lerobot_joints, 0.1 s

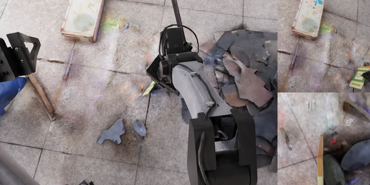R joints 16 108 74 -36 -6 45, 394 5 59, 28 20 -94, -42 -85 -31, 3. L joints 50 81 111 -86 40 20, 260 283 392, 76 -7 -64, 16 -94 30, 84. Camera 51 19 809, 35 5 -94, 15 -99 0
{"right_j1.pos": 16.1, "right_j2.pos": 107.6, "right_j3.pos": 73.7, "right_j4.pos": -35.8, "right_j5.pos": -6.1, "right_j6.pos": 45.1, "right_grip.pos": 3, "left_j1.pos": 50.4, "left_j2.pos": 80.9, "left_j3.pos": 111.3, "left_j4.pos": -85.6, "left_j5.pos": 40.2, "left_j6.pos": 20.4, "left_grip.pos": 91}

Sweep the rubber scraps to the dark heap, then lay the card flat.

{"right_j1.pos": 10.3, "right_j2.pos": 103.6, "right_j3.pos": 64.9, "right_j4.pos": -34.3, "right_j5.pos": -5.1, "right_j6.pos": 39.9, "right_grip.pos": 0, "left_j1.pos": 50.4, "left_j2.pos": 80.9, "left_j3.pos": 111.3, "left_j4.pos": -85.6, "left_j5.pos": 40.2, "left_j6.pos": 20.4, "left_grip.pos": 91}
